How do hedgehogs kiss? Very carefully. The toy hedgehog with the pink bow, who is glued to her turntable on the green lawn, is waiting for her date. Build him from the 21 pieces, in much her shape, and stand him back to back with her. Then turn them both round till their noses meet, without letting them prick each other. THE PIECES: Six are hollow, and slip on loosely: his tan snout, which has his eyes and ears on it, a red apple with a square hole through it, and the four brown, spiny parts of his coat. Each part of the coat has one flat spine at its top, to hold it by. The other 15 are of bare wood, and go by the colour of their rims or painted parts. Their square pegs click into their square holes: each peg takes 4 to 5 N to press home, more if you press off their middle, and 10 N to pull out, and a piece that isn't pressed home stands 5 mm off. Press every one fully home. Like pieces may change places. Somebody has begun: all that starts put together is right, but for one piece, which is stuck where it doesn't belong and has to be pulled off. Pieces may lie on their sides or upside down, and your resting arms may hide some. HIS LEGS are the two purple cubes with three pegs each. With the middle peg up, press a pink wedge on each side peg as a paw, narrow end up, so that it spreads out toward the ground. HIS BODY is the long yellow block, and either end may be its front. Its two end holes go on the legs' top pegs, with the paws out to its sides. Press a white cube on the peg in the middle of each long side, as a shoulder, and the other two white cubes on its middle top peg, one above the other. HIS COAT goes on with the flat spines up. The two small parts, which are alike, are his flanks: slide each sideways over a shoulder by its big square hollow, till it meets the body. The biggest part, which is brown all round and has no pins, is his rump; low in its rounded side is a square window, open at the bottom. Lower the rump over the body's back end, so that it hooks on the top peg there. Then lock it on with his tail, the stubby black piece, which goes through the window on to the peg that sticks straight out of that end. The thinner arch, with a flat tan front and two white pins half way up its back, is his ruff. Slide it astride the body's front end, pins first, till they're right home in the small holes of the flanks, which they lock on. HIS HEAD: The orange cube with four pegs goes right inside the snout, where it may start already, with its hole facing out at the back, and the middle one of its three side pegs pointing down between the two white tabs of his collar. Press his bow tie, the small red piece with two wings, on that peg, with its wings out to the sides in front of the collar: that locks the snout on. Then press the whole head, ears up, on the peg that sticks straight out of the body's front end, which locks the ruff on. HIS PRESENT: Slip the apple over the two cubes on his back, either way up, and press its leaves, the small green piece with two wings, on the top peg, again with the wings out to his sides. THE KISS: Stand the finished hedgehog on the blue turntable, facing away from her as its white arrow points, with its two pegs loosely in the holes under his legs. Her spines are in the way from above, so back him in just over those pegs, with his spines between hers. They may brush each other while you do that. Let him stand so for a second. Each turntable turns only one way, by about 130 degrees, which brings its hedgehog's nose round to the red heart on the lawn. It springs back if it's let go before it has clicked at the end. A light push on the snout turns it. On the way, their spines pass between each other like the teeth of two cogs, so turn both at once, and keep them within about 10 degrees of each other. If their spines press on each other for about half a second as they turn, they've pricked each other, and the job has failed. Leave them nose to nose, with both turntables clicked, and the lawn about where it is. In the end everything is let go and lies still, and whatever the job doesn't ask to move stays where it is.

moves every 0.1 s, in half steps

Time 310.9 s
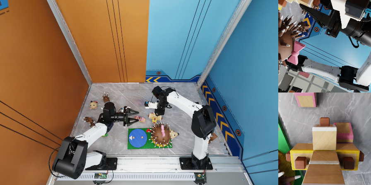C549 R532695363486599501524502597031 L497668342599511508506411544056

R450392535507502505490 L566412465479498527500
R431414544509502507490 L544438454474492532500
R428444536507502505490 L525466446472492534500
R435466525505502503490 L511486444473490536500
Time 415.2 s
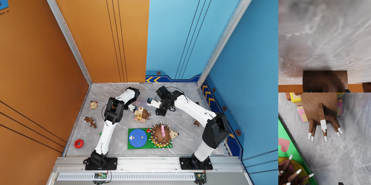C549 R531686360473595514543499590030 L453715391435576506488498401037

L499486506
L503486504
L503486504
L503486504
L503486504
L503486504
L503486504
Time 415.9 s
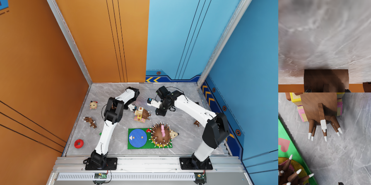C549 R531686360473595514543499590030 L453715391435576506488498401037

L503488504
L502492502
L500494502
L500494502
L502494502
L500494502
L502494502
L500494502
L500494502
L500494502
L502494502
L502494502
L500494502502500498464
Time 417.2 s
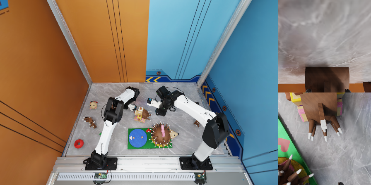C549 R531686360473595514543499590030 L453714391436576507488499401026

L502494502502500500464
L500494502502500500486
L500496500502500500495
L500496500502500500495
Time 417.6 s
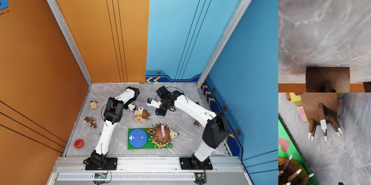C549 R531686360473595514543499590030 L453714391436576507488499401007

L500496500502500500495
L501466496498500498495
L503434490493500495495
L503422490491500479495
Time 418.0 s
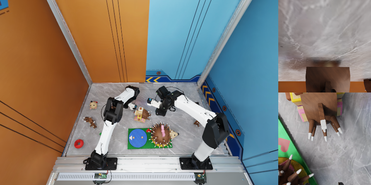C549 R531686360473595514543499590030 L454710392437577508488500401007

L502422488489502463495
L502436484486504454495
L506450487483506448495
L515462490483508446495
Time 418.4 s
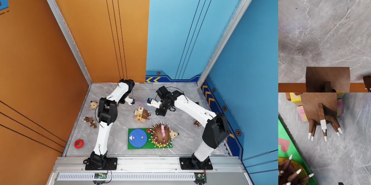C549 R531686360473595514543499590030 L451697393453588507488501401007

L521468491482510444495
L528466484482510442495
L532460482482510440495
L543458474483510438495
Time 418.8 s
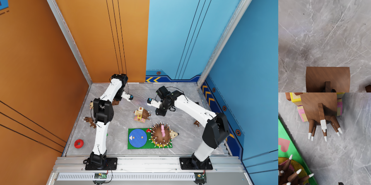C549 R531686360473595514543499590030 L451691393476597503485499401007

L552460467483510438495
L563478455481510436495
L570488452483510436495
L574496452483510434495
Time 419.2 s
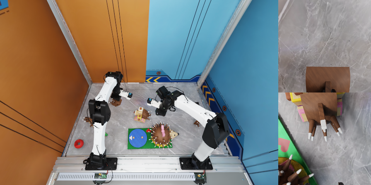C549 R531686360473595514543499590030 L456687388501600497482497402007

L575500456485510433495
L576504465489508431495
L577510469489506431495
L574516478491506431495
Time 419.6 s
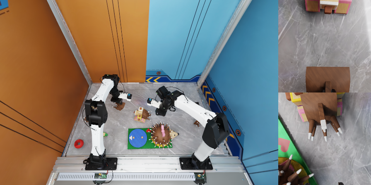C549 R531686360473595514543499590030 L463689381527596489478495403007

L571522486493506430495
L566530493492506428495
L560532498492506428495
L557526500493504434495
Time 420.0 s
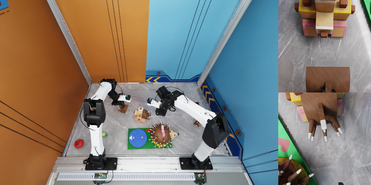C549 R531686360473595514543499590030 L468694378551585485475498403007

L553528501492504443495
L550534497489504449495
L548538496485502452495
L548532494486502459495
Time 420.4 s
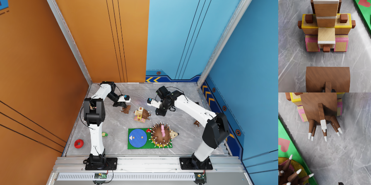C549 R531686360473595514543499590030 L472696378565574482472501404007

L548524494488500467495
L547518492489498475495
L547516492489498477495
L545516490487498480495
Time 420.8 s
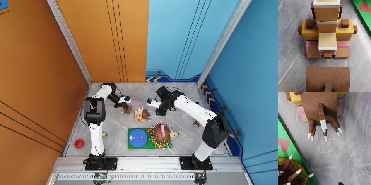C549 R531686360473595514543499590030 L474698378569570482472503404007

L543510490487498482495
L531508494488498485495
L520508495490498487495
L518508496490498487495
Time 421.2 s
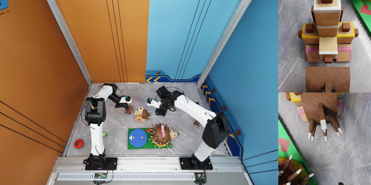C549 R531686360473595514543499590030 L476698378569570482471504404007

L518508496490498487495
L521508493488498487495
L521508493488498487495
L521508493488498487495
L522508495490498487495
L522508495490498487495
L518510496490498489495
L516510496490498489495
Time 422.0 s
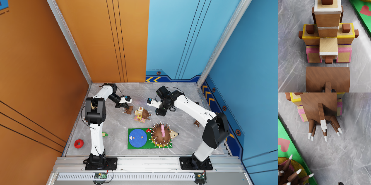C549 R531686360473595514543499590030 L476698378570569482471504404007

L516510496488498489495
L516510496488498489495
L516510496488498489495
L518510496490498489495
L517510494488498489495
L514508496491498491495
L512506496491498493495
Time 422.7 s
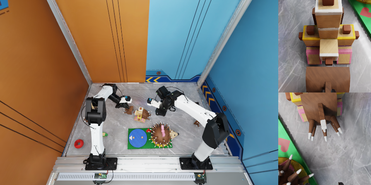C549 R531686360473595514543499590030 L477698378571568481472503404007

L511506494493498493495
L511506494493498493495
L511508494491498493495
L511508494491498493495
L511508494491498493495
L511508494493498493495
L511508494493498493495
L509508495493498495495
